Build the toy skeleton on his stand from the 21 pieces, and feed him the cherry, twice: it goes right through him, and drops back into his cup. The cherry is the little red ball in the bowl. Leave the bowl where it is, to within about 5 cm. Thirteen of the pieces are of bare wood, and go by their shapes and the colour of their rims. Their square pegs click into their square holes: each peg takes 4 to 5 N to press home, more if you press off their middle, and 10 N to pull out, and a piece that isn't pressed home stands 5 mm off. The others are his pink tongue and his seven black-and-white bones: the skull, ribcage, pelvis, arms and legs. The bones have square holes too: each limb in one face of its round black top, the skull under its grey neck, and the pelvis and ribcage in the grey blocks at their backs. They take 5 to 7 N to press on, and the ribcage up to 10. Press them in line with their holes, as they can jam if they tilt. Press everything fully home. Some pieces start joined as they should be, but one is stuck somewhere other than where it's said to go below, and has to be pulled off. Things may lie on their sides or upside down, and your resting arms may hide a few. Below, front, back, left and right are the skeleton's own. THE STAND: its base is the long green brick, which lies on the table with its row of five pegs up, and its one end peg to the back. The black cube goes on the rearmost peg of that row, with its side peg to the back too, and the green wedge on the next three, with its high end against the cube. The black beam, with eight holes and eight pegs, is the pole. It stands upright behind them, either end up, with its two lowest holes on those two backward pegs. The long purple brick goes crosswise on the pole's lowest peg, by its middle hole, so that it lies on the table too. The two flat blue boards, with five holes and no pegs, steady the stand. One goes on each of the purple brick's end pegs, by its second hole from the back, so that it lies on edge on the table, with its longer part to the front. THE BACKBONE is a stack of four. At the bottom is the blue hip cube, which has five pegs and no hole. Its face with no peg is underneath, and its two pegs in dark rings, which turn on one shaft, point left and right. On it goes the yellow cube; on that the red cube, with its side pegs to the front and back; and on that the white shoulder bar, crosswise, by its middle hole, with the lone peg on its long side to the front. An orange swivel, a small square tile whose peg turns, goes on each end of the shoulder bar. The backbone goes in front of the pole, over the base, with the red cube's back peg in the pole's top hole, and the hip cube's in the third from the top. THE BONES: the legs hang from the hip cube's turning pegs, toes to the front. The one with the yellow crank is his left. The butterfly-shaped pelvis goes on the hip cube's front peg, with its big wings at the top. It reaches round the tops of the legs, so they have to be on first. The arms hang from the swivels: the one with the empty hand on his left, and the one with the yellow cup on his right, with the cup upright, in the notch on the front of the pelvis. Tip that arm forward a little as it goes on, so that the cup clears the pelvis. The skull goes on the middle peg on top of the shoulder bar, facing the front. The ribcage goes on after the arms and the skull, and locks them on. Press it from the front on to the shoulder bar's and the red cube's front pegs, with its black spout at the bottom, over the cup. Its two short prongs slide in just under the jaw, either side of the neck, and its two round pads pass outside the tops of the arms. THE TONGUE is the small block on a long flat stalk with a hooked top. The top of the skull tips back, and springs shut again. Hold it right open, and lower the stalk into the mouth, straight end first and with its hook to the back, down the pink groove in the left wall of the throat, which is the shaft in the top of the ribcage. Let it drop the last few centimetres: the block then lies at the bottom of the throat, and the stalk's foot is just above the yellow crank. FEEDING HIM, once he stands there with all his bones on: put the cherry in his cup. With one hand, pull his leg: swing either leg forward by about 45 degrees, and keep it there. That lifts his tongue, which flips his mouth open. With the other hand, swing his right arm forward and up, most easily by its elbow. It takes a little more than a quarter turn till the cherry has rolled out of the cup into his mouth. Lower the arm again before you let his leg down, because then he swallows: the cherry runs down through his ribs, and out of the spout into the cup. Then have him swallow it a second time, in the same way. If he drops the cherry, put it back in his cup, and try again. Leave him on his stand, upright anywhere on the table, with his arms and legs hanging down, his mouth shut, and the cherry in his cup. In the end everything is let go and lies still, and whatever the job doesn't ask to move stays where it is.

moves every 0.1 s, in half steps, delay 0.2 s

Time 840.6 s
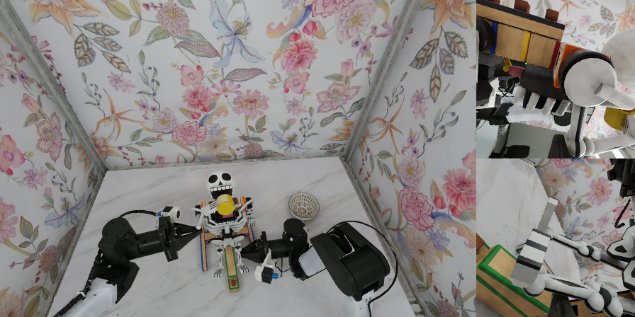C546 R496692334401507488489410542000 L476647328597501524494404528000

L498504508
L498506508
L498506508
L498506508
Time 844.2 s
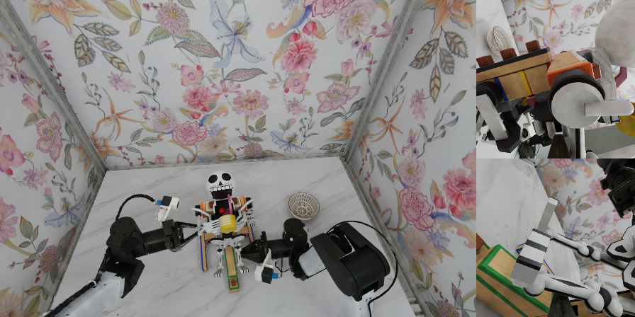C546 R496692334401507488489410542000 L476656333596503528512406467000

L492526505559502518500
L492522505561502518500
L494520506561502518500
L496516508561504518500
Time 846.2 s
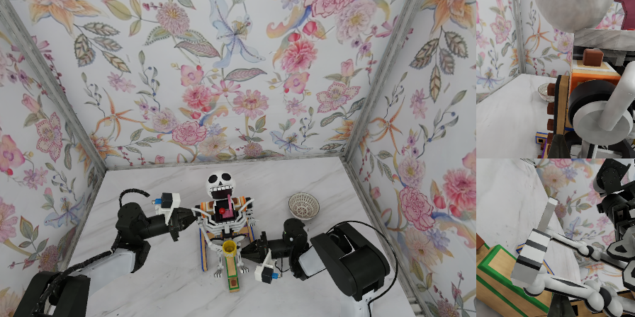C546 R496692334401507488489410542000 L473660350595501531531496405000

L496510498
L496512496
L496516496
L496516496
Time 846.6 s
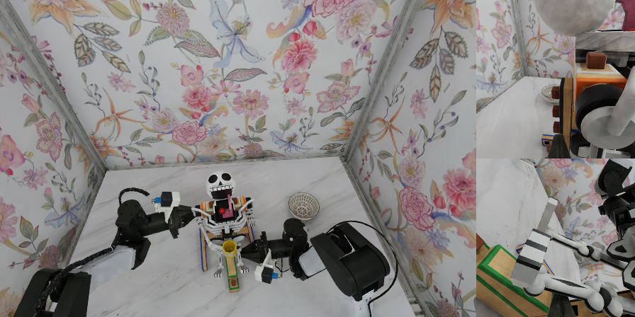C546 R496692334401507488489410542000 L473660351595501531531500405000

L496514496
L496514496
L496514496
L496514496
L496514496
L496514496
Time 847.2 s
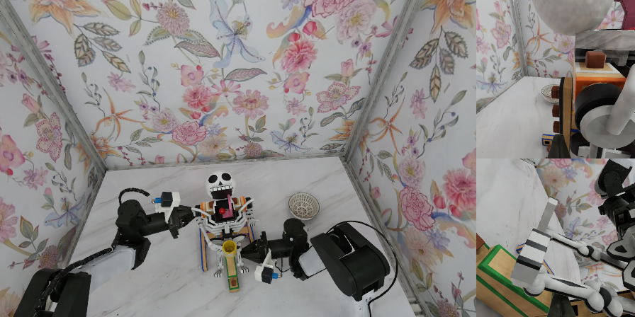C546 R496692334401507488489410542000 L473660350595501531531500405000

L498512498
L500510498
L500508498
L500508498
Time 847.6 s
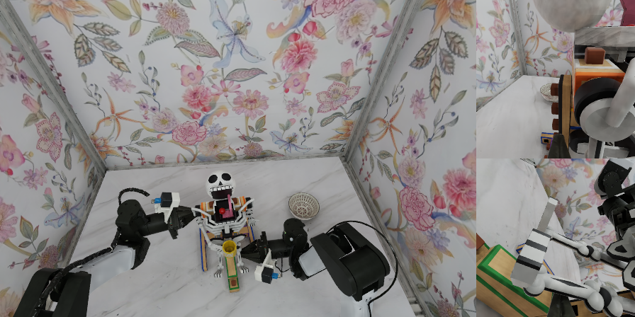C546 R496692334401507488489410542000 L473661350595502530530499405000

L500506498
L500506498
L500506498
L500506498
L500506498
L500506498
L500506498
L500506498
L500504498
L500504498
L500504498
R501510518514500501500 L500504498
R500520534528500502500 L498504498
R499526552540498502500 L500504498
R500528562546498503500 L500504498
R508520563548498503500 L500504498
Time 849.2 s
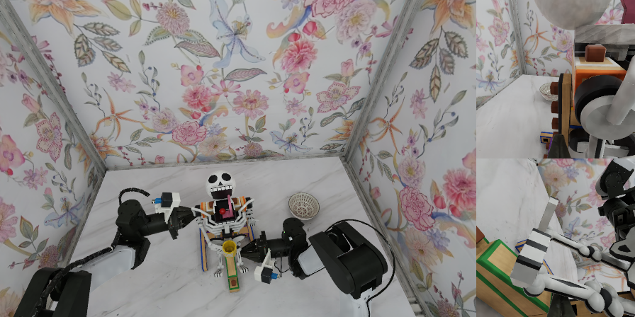C546 R495694338401508489489405530000 L473661350596502529529499404000

R514516559546498503500 L500504498
R514514537532496502500 L498504498
R512512533522496501500
R510512529514496501500
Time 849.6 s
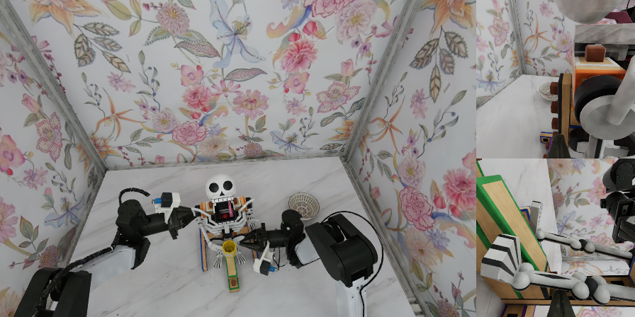C546 R496695347401508493491401511000 L473661350596502529529499404000

R510510533510496501500
R508512527
R509510523
R507512520
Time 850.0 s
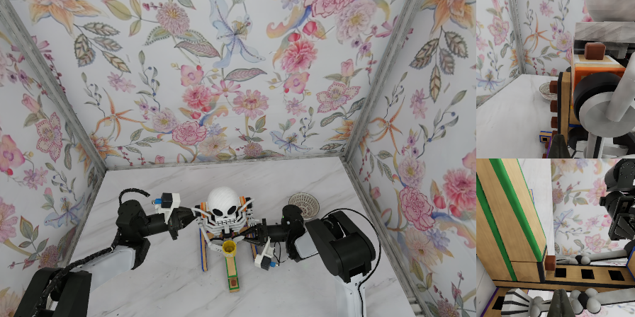C546 R497694351401508492492400503000 L473662350596502529529499404000

R509510523
R508510525
R508510525
R508510525496500498500
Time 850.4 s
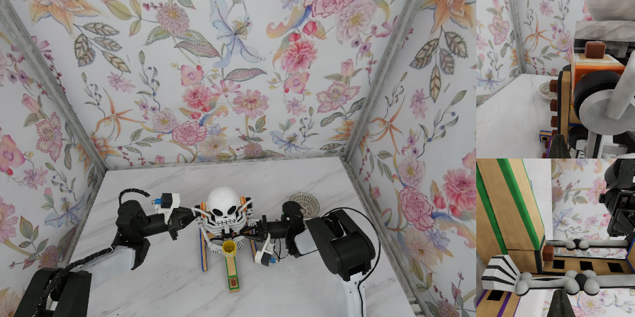C546 R497694353401508492492400502000 L473662350596502529530498404000

R509512521
R509514513
R507514508
R505512508
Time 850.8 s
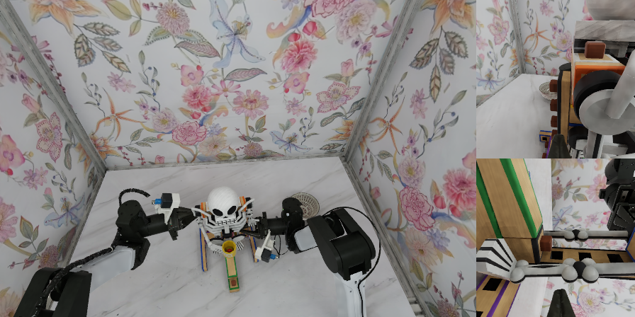C546 R497693355401509493491400502000 L473662350596502529529498404000

R505512508
R505512508
R505510508
R505510508
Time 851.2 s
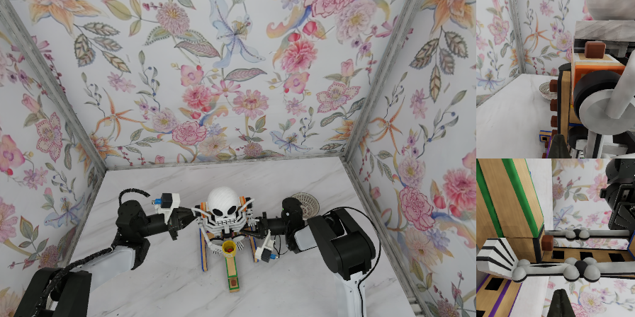C546 R497694355401509492491400502000 L473662350596502529530498404000

R505510508
R505510508
R505510508
R506510506
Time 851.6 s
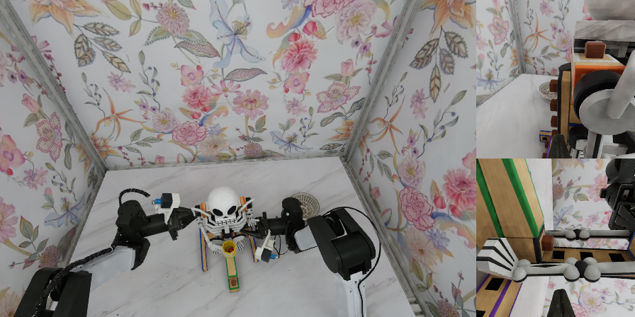C546 R497694356401509492491400502000 L473662350596502529530498404000

R504508502
R502504500
hold
hold
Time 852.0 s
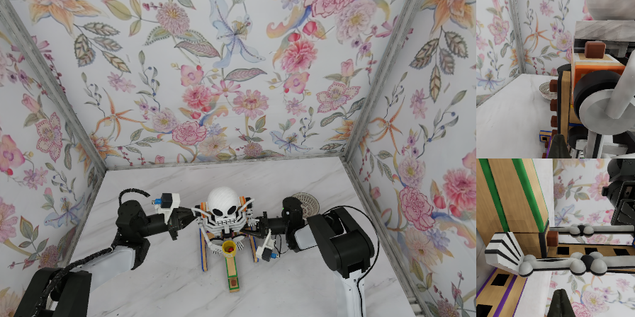C546 R498695356401509492491400503000 L473662350596502529530498404000

hold
R492500500
R484502499498500498500
R484502499
R482502499498500498500
R476504497498498498500
R476504499
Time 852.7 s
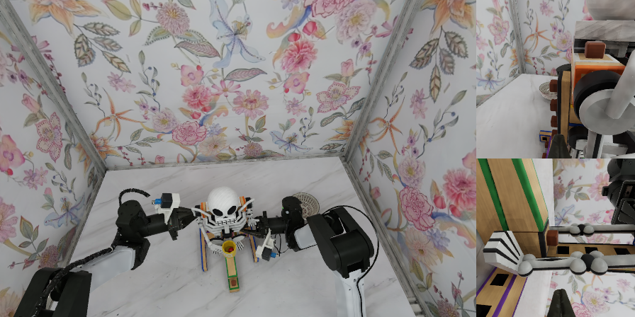C546 R497695357401509492491401504000 L473662350596502529530498404000

R474504498
R476504499498500498500
R476504499
R482504501
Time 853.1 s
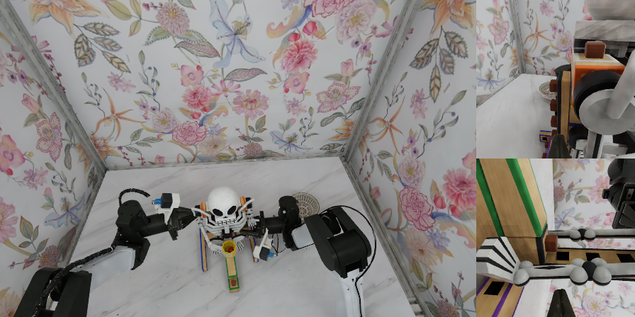C546 R494695356401509489490401503000 L473662350596502529530498404000

R488504501
R490504501
R490502501
R490502501
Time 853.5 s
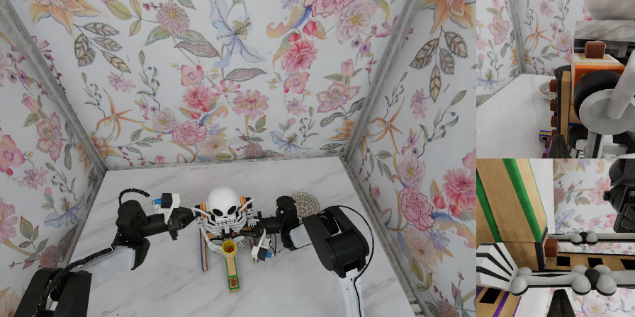C546 R493695356401509489490401503000 L473662350596502529530498404000

R490502501
R490502501
R490502501
R492502500
R496502500
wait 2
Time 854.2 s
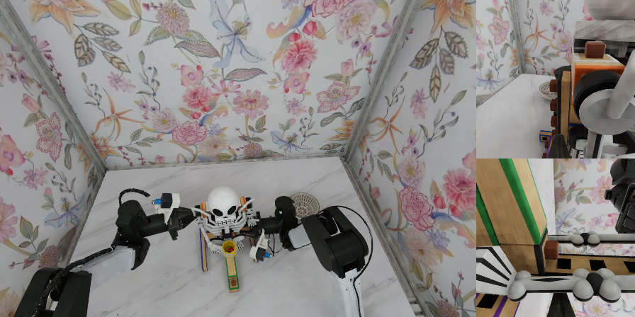C546 R492696356401510490490401504000 L473662350596502529530498404000

hold
R503504480500498500500
R508508462
R511508445496498502500
R510500435494500502500
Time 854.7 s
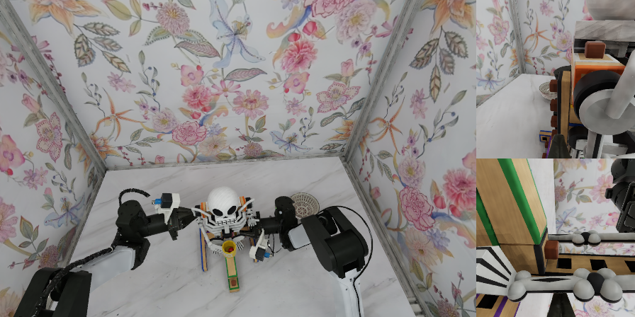C546 R493697355401510490489401505000 L473662350596502529530498404000

R508480436486502501500 L503504488494500498500
R506466436478500503500 L503510476488500493500
R506458436472500502500 L504508470477500491500
R506456440470500504500 L506496474473502488500
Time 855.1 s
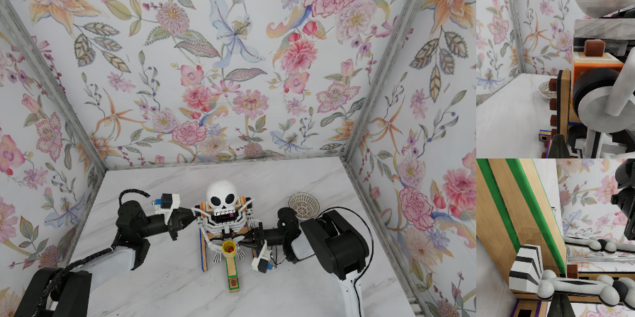C546 R495700345401511491487403519000 L472664348596503529529494405000

R503458452478498505500 L507484482477502489500
R502458460482498503500 L507484486477500491500
R502460466484498503500 L507488486479500491500
R502462466486498503500 L507488486480502493500
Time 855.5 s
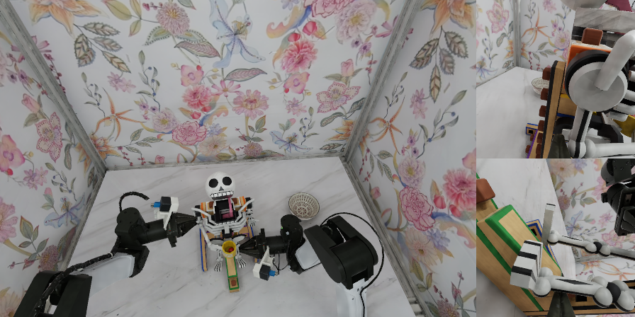C546 R496697340401510491487406532000 L472665346595502530530481406000

R502470466486498503500 L507490486482502493500
R502474468488498503500 L509490487482502493500
R502474474494496504500 L509490487488502495500
R501476478 L511490483480502493500
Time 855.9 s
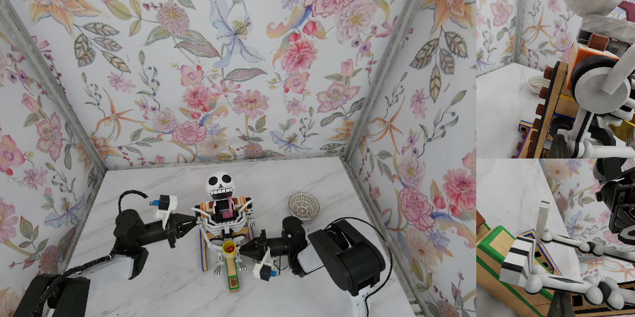C546 R496695337401509492488410541000 L472664345595502531530471409000

R499478482 L511490479473504490500
R499478482504496502500 L511490479473504490500
R499478482506496502500 L511490485480504493500
R501480482506496502500 L511490489490504495500
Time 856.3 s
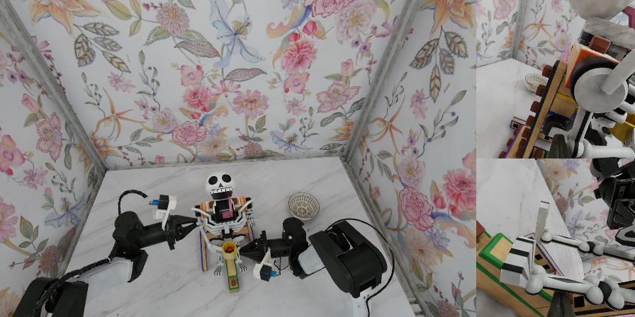C546 R496695336401509492488411544000 L472664343595502531529461413000

R501482484506494504500 L511492491496502498500
R501484484504494502500 L511492491
R501484484504494502500 L511492491
R501484484506494502500 L511492491
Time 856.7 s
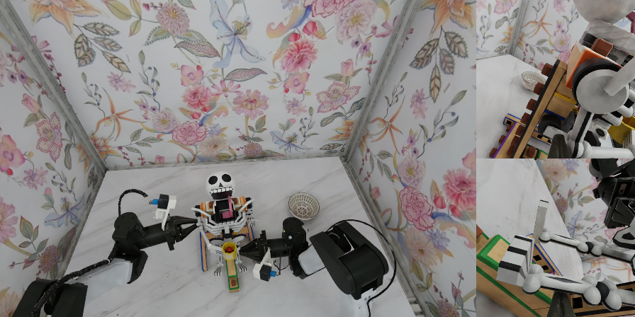C546 R496694336401509492488411544000 L472664343595502531529457415000

R501484484506494504500 L509492491
R501482484506494504500 L506492492
R501482484506494504500 L504496496
R501482484506494504500 L504498498
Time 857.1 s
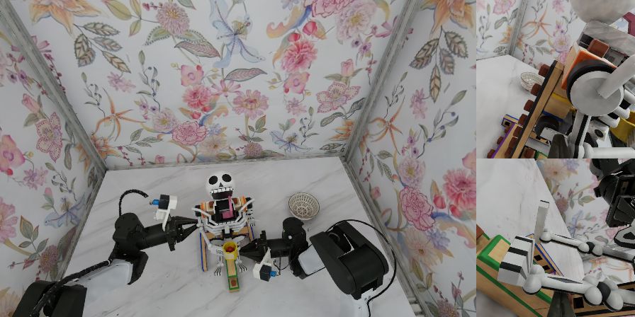C546 R496694336401510492488411544000 L473663342595502530528457414000

R501482484506494504500 L502498498
R501482484508494504500 L502498498
R501482484508494504500 L504498498
R501482484508494504500 L504498498
R501482484508494504500 L504498498
R501482484508494504500 L502498498
R501484484506494504500 L502498498
R501486486506496502500
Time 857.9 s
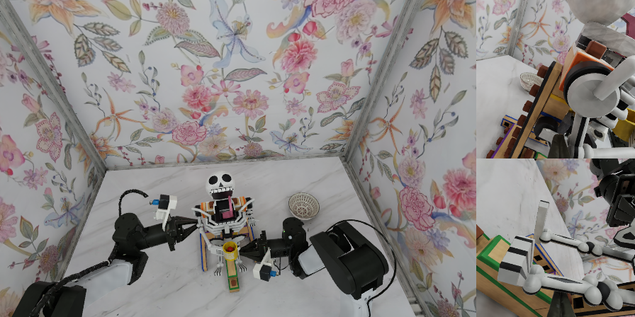C546 R496694335401509492488411544000 L473663342595502530528457414000

R501490490
R498492494
R498494496
R498496496
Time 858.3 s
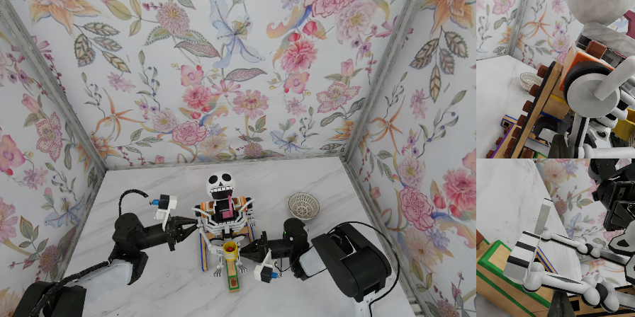C546 R496692335401509491488410542000 L473663342595502530528457414000

R500496496
R500496496
R498496496
R498496496
R500496496
R500496496
R498496496
R500496496
R500496496 L502498492484502495500
R498496496 L503496484471502490500
R500496496 L503492478459502487500
R500498496 L503494476451500485500
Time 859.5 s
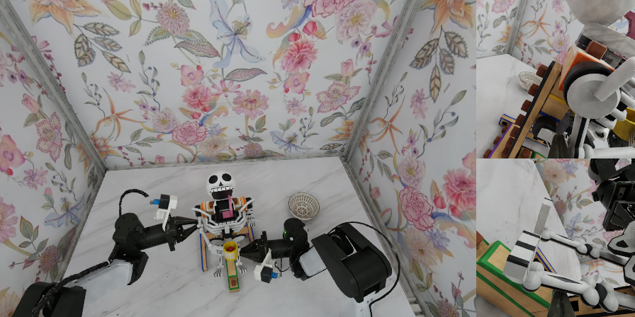C546 R496692335401509491488410542000 L474662341596502529526449418000

R498498496 L501496478447500485500
R500498496 L499500480443498484500
R500498496 L499500484441498486500
R500498496 L499500484441498486500
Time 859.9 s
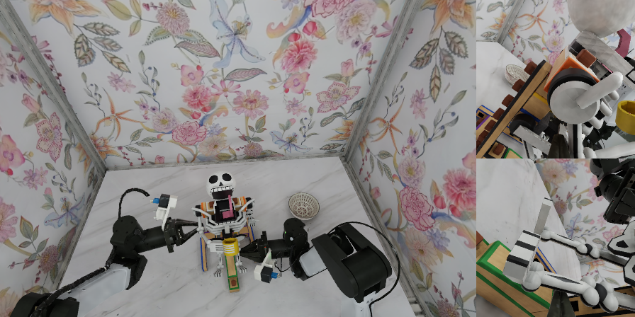C546 R496692335401509491488410542000 L475659337596501527521432429000

R500498496 L499500486441496486500
R500498496 L499500488441496484500
R500498496 L499500490439496484500
R500498496 L499500492439496484500
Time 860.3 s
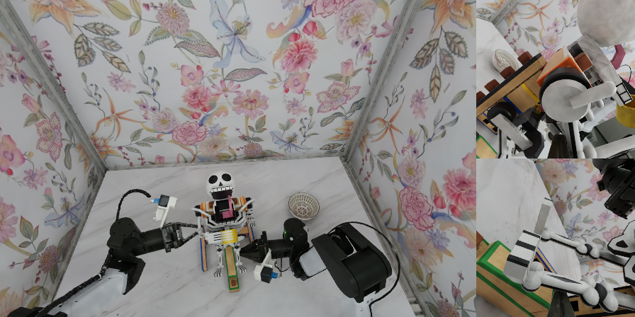C546 R496692335401509491488410542000 L475656333597501525514415449000

R498498496 L496498494441496486500
L496496496443496486500
L496496498449496489500
L498496502453494489500
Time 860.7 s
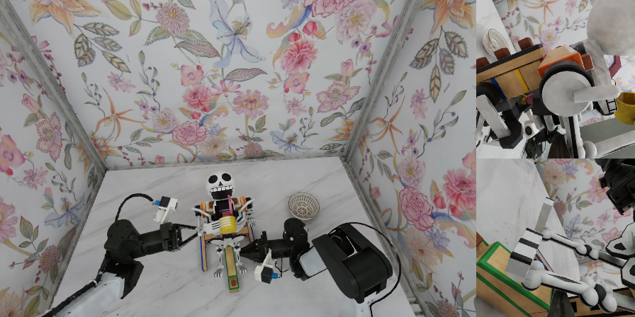C546 R496692334401508490489409541000 L476654330597501524508404473000

L498494504457494489500
L496490506461494490500
L495488510463494490500
L495484510463494490500
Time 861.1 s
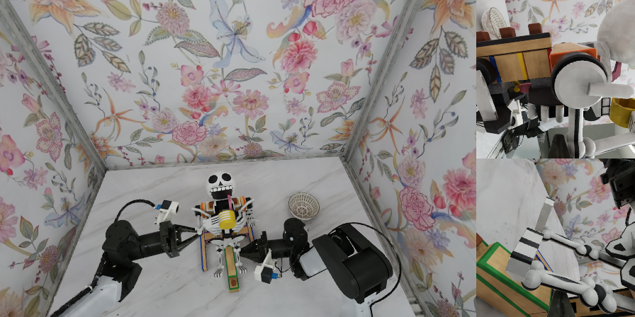C546 R496692334401508490488409541000 L476653328597502523503400495000

L495480512463494490500
L495476514465494490500
L495474514467494490500
L495474514467494490500
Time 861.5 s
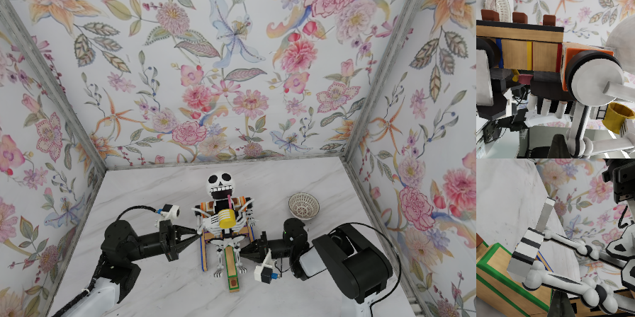C546 R496692334401508490488410541000 L476651328597502523499401515000

L495478516476492493500
L495484516486492495500
L495488516494492496500
L495490518498492498500
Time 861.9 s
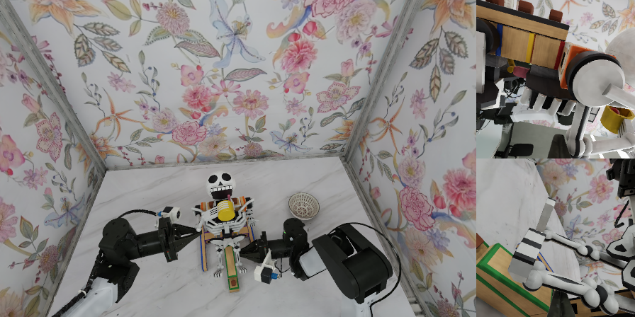C546 R496692334401508490488410541000 L476649327597502522495404528000

L495490518500492498500
L495490518502492498500
L495490518504492498500
L495490518504492498500
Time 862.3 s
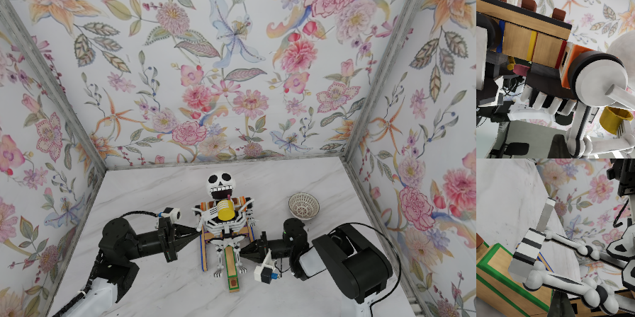C546 R496692334401508490488410541000 L476649327597502522495405531000

L495490518504492498500
L495490518504492498500
L495490518504492498500
L495490518506492498500
L495490518506492498500
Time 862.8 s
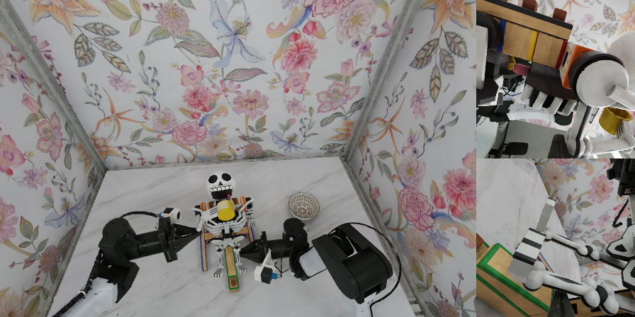C546 R496692334401508490488410541000 L476649327597502522495405531000

L495490518506492498500
L495490518506492498500
L495496518520492503500
L495504518536492508500
L495512520549492511500
L495520522555492513500
L495528522557492514500
L493532520557492516500
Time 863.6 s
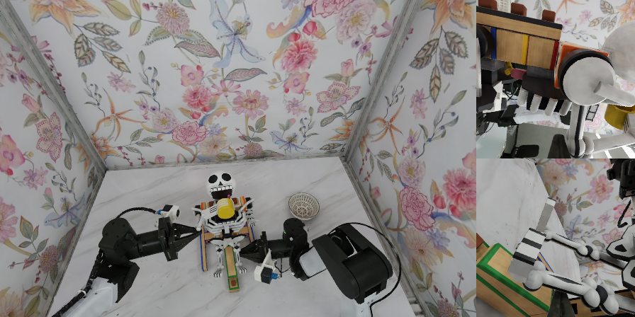C546 R496692334401508490488410541000 L476649328597501523499401511000

L493536520557492516500
L493536522557492516500
L493536522557492516500
L493534522557492516500
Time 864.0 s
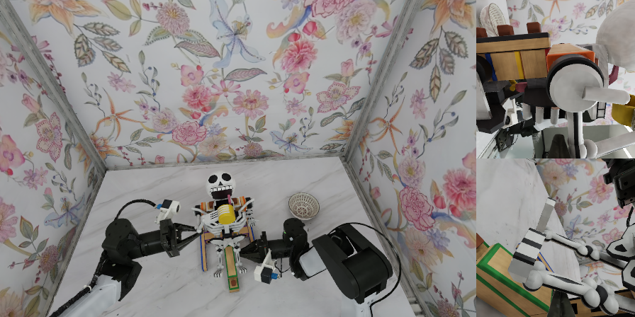C546 R496692334401508490488410541000 L476652329597502523504401489000

L491532521559492516500
L491530523559492516500
L488530525559492516500
L488528527559494516500
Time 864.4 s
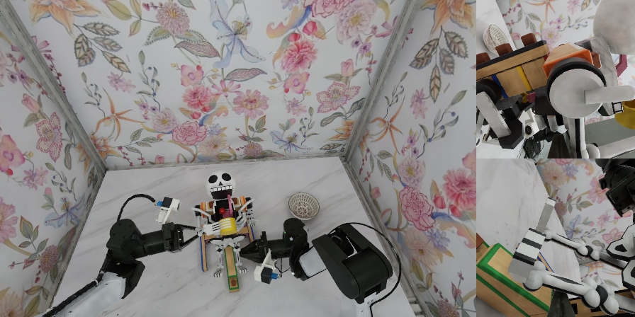C546 R496692334401508490488410541000 L477656331597502524511407464000

L486526527559494516500
L486524527559494516500
L488518527561494516500
L490514527561496516500
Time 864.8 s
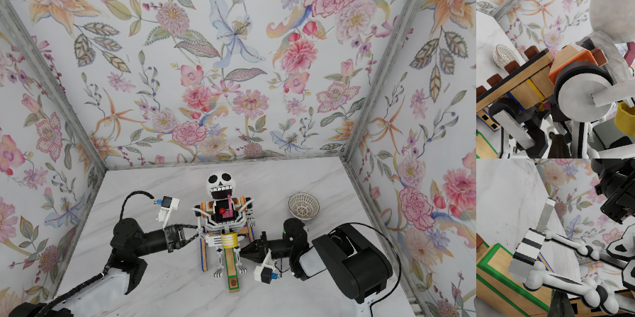C546 R496692334401508490488410541000 L476660335597502526518420442000

L490510529563496516500
L490504531563496516500
L490500531563498516500
L490500531563498516500
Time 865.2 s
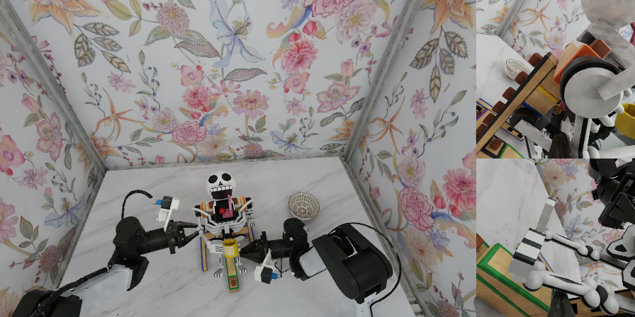C546 R496692334401508490488410541000 L475663338596503528523439424000

L488500531563498516500
L488502531561496518500
L488500531561496518500
L490500531559498518500
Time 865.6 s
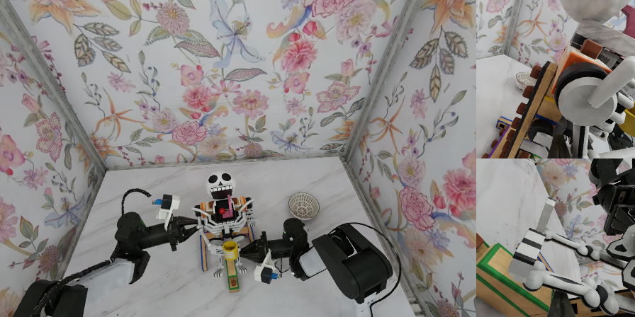C546 R496692334401508490488410541000 L475663342596502528527464411000

L490506531545498513500
L490510529529498510500
L488510527520496507500
L488506525516498507500
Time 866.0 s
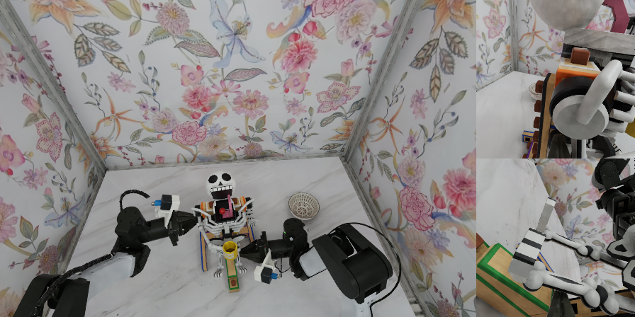C546 R496692334401508490488410541000 L474661346596501528528488405000

L488506527514498505500
L488510525508498504500
L491516519
L489516515
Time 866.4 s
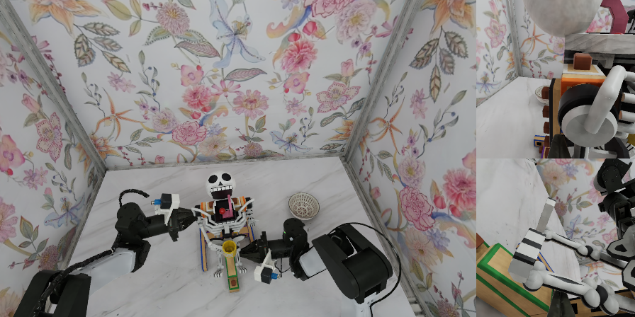C546 R496692334401508490488410541000 L474660348596500527527498404000

L489516515498494502500
L489516515498494502500
L489516515496494502500
L489516515496494502500
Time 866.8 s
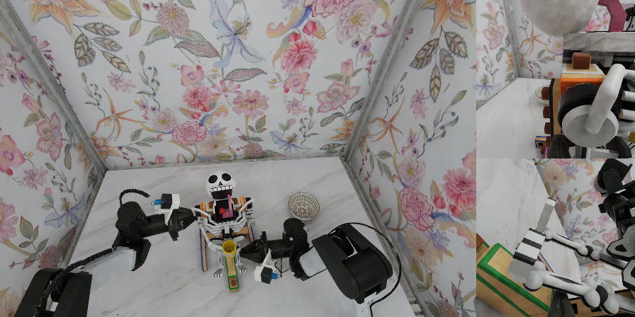C546 R496692334401508490488410541000 L474660348596500527527499404000

L489516515496494502500
L489516515496494502500
L489516515496494502500
L489516515496494502500
L489516515496494502500
L491514513496496502500
L495512512496496502500
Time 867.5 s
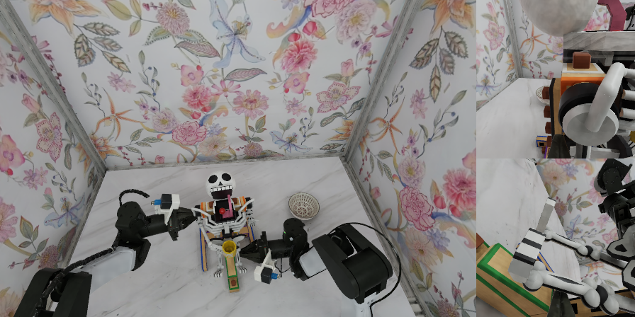C546 R496692334401508490488410541000 L473660348596500527527500404000

L498506508
L500502506
L498500506
L498500506
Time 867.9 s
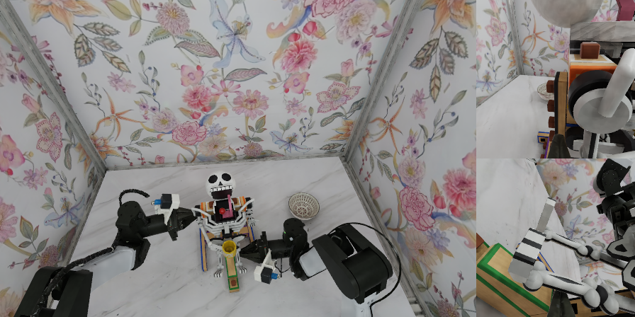C546 R496692334401508490488410541000 L473662349596501528528498404000

L500500506
L498500506
L498498506
L500498506
L500500506
L498500504
L498500504
R501510518512498501500 L498500504
R500520534526498502500 L498500504
R499526550538496502500 L498500504
R500524558546496505500 L500500504
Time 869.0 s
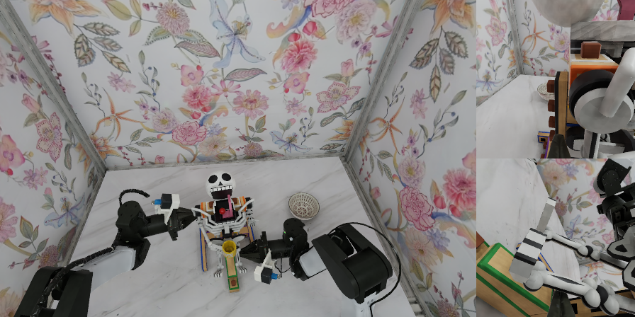C546 R496693335401509490488408538000 L473662349596501528528498404000

R506514561550496505500
R512510561552496503500
R514502557544496503500
R513502549530496502500
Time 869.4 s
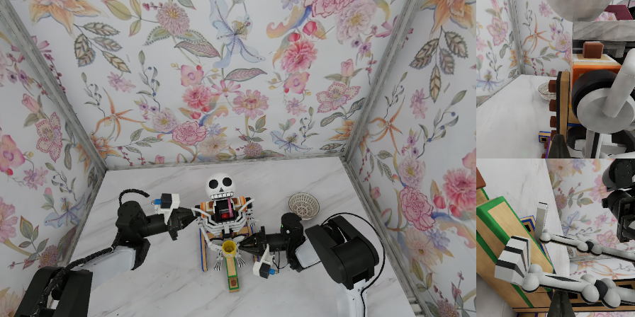C546 R496696344401509492489402518000 L473662350596501529529498404000

R510506537518496501500
R507510522510496501500
R507508522
R506506524
